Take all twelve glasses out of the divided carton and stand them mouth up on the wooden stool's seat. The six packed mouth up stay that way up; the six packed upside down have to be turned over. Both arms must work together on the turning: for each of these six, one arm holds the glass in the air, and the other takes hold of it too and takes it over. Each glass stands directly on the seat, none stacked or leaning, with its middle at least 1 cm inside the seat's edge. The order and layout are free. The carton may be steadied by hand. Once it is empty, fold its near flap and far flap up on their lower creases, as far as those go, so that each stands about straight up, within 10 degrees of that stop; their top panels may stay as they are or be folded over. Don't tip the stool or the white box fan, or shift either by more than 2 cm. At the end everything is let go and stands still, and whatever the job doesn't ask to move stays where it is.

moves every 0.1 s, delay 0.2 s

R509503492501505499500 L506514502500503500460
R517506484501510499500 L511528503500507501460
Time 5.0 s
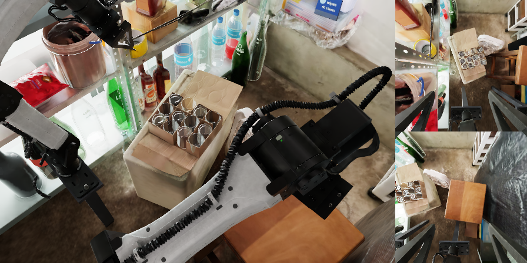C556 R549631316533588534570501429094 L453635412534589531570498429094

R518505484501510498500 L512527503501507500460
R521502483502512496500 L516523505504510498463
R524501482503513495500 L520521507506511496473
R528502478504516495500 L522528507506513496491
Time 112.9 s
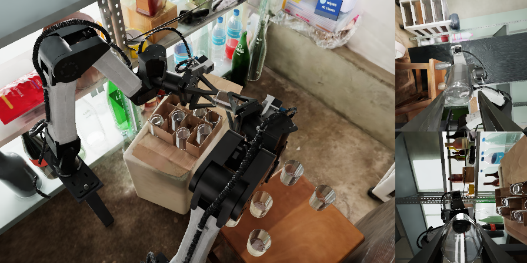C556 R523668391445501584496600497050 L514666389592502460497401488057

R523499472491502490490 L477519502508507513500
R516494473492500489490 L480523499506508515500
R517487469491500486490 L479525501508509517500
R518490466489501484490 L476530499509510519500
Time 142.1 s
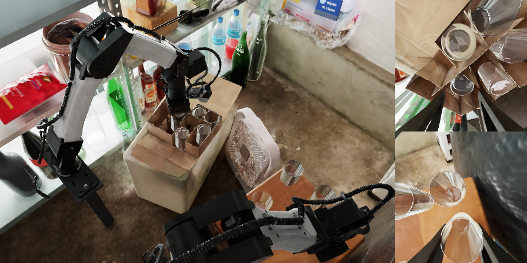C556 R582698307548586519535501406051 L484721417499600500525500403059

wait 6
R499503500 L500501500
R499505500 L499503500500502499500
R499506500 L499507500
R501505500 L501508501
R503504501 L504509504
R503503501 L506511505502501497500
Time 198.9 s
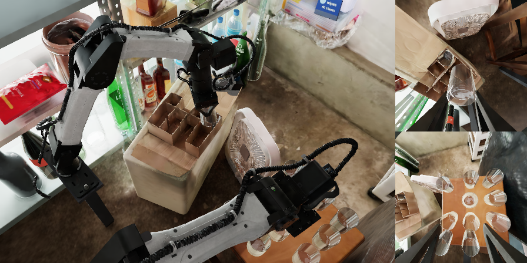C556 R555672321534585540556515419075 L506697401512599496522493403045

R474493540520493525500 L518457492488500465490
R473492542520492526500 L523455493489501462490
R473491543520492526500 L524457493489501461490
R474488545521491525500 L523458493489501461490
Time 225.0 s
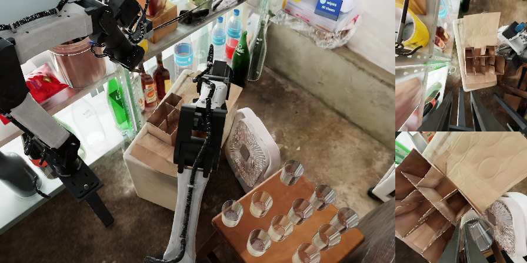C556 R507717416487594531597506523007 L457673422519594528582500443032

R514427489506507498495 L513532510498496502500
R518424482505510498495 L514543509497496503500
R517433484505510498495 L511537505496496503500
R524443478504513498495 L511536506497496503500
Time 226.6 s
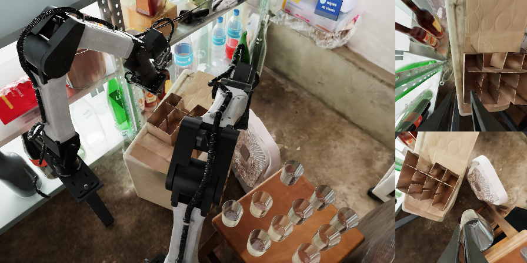C556 R523693386498595532599507487007 L466709430514596523585500448032

R534464478508519493495 L500514496499498502500
R535467468507521493495 L501511497499498502500
R531467475506518493495 L499511496498498503500
R533466475507519493495 L498512494497498504500
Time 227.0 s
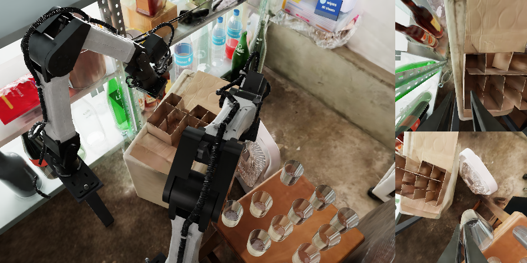C556 R529690377503595532596506473007 L466712430515596524585500448032

R533467474507519493495 L498511494497499503500
R535469465505521493495 L498507496498499502500
R531470473505518493495 L498502498
R531470473505518493495 L498501498
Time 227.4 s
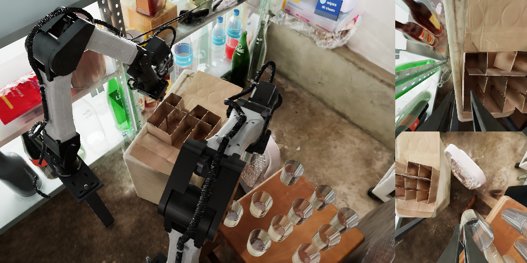C556 R536688367508595531591506459007 L467715429513597522586500449032

R530474469505519493495 L498501498
R533475461504521493495 L498501498
R536479460504522493495 L499501498
R535482465504521492495
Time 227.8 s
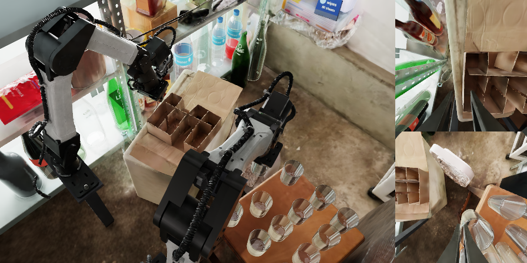C556 R542687358513595529584505446007 L466715429512597522586501450032

R527483476504516492495
R521490486504512492495
R517493494505508491495
R516495497506507491495
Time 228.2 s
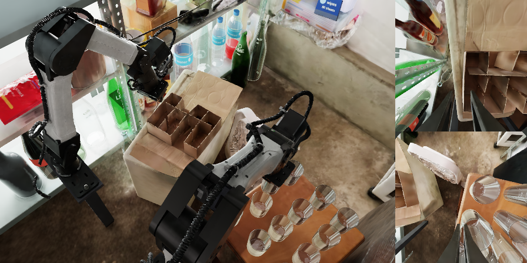C556 R549689347517595525575504434007 L466715429512597522586501450032

R517491498505507491495
R519488500506507491495
R519487502506507491495
R517490500505506492495
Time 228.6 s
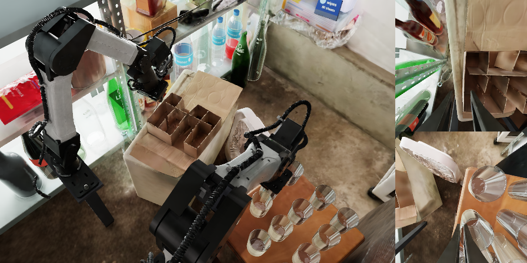C556 R548694345518595525574504433007 L466715429512597522586501450032

R516491500504506492495
R515491500503506493495
R515492500503506493495
R515494500503506493495
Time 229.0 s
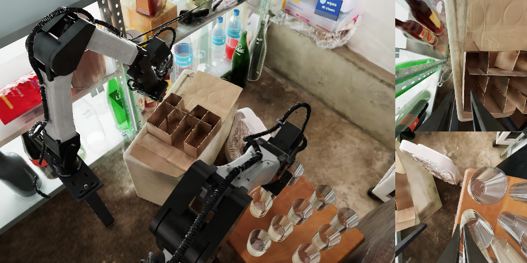C556 R549696346519594527574504433007 L466715429512597522586501449032

R515494500503506493495
R516494500503506493495
R516494500502505493495
R515494500502505493495
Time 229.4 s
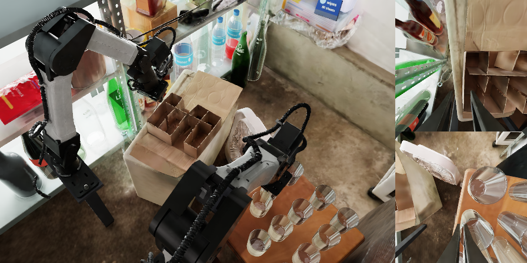C556 R549696346519594527573505432007 L466715429512597522586501449032

R515494500502505493495
R516493500502505493495
R516494500502505493495
R515494500502505493495
R515494500502505493495
R516494500502505493495
R515494500502505493495
R516494500502505493495
R516494500502505493495
R515496500502505493495 L501511499500501500500
R515498500502505493495 L502521497500502500500
R515500500502505493495 L502530497500503500500
R515501500502505493495 L506531501502503499500
R516501500502505494514 L509527508504502497500
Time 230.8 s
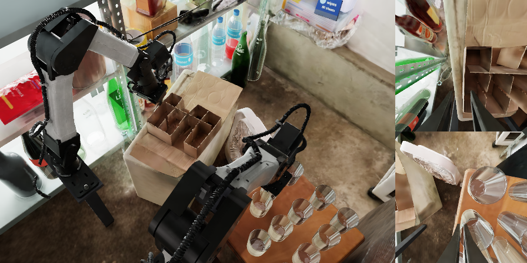C556 R549696345520594528573505432007 L465719426510598519586501449032

R516501501502505494513 L511523512505502496500
R515486500501505494510 L510514513505502496500
R514465499501505494500 L509505512505502496500
R515458499501505494500 L508499511505502496500
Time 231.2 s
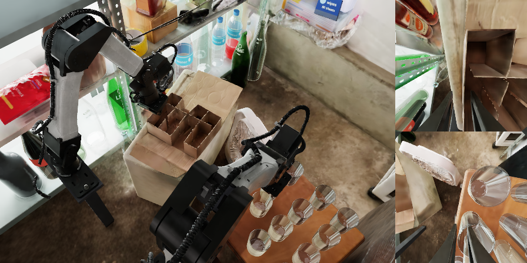C556 R549698346520594528573505432018 L464729425508598517586502448032

R505449503503504498540 L507498509505502496500
R494445506504502503540 L506499508504501497500
R487445506505501505540 L506498508503501497500
R476453510506499510537 L506497508503501497500
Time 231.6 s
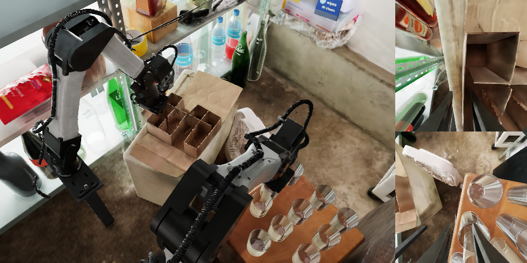C556 R550693347520594528573505432047 L465730425510598519585502448032

R463464512506497515527 L505498506502501498500
R463472511505497515509 L503498504
R461474513506497517500 L502499502
R460476515507497518500 L501499502
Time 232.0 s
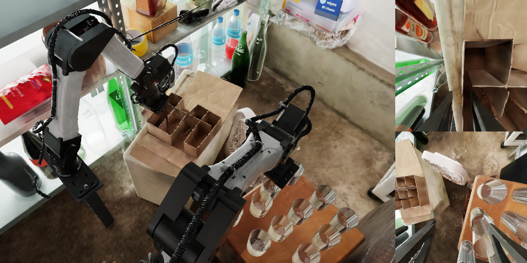C556 R544684352509594533575515435093 L466730427512597521585501447032

R465478514506497516500
R463479516506497518500 L501499501500500500468
R461480518506496519500 L501499501500500500468
R466483516505497518500 L501499501500500500489
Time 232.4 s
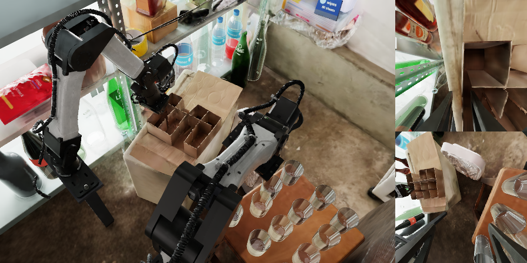C556 R533682356492592538575531441093 L466730427512597521585501447022

R463484516505496519500
R461484517505496521500
R466483516505497518500
R463487518506496520500
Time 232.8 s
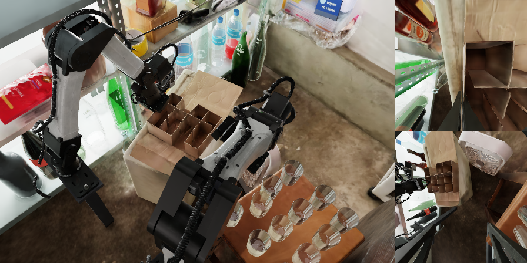C556 R522680362474587541572546448093 L466730427512597522585502447002

R462491520506495521500
R470492517505496518500
R473502518506496518500
R475509518508496519500 L499501498
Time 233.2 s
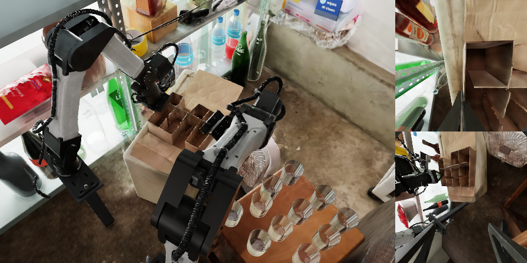C556 R511681366455579542564561454093 L467729428512597522584502446002

R478512516507496517500 L499501498
R481521513506496516500 L499501498
R487520513507496514500 L499501498
R490520512507497513500
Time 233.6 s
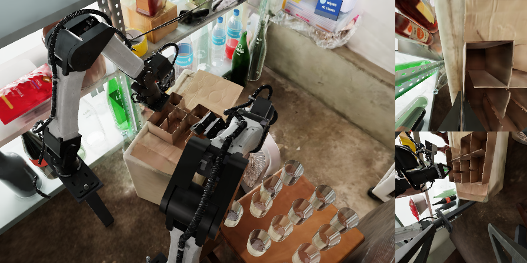C556 R504688370441569542555573459093 L467729428512597522584502446002

R493518511507497511500
R495508509507497508500
R497504508507497506500
R498502507507498505500
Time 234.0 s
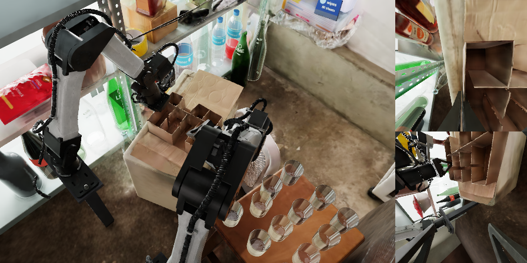C556 R500698372432560542546580462093 L467729428512597522584502446002

R498504505506498505500
R498504504504498504500
R498503503504498504500
R499502503504499504500
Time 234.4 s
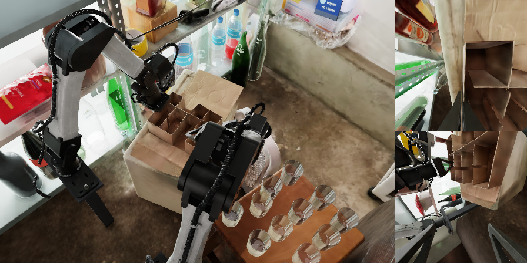C556 R499701374428555543543584466093 L467729428512597522584502446002

R499502504504499504500
R499503503503499504500
R499500502502499503500
R500497502
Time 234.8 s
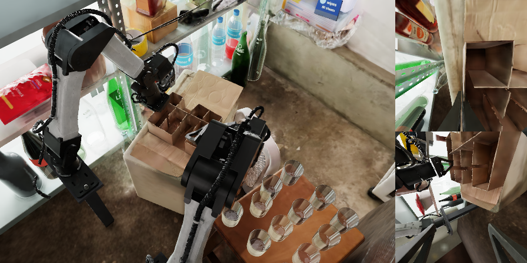C556 R499704374426552543541585468093 L467729428512597522584502446002

R501494502
R501494502
R501494502
R501494502
R501494502
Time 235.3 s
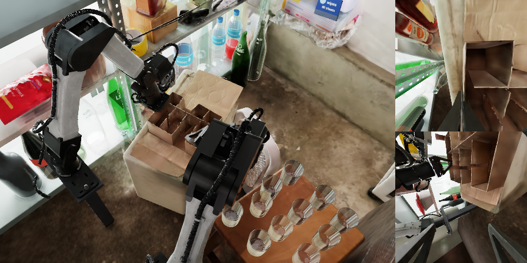C556 R498705374425551543540586468093 L467729428512597522585502447002

R501495502
R501496502
R501496502
R501497502
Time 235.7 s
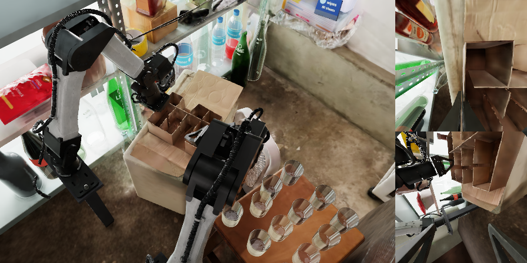C556 R498704374425549543539587469093 L467729428512597522585502447002

R501498501
hold
hold
hold
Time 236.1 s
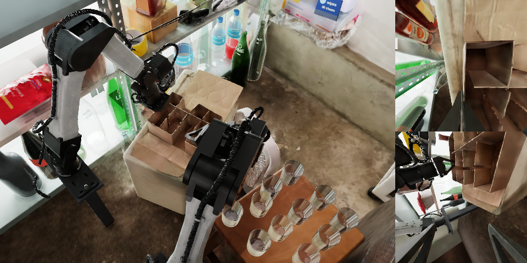C556 R498704375425549544540587470093 L467729428512597522585502447002

hold
R497511497500499500500
R494524494
R492534492500498500500
R490540489
R490537490
R491529493
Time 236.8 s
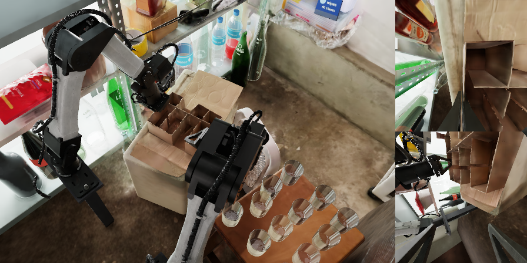C556 R498709374424549543539587470093 L466729428512597522585502447002

R493520497
R493518498
R492517497
R491518495
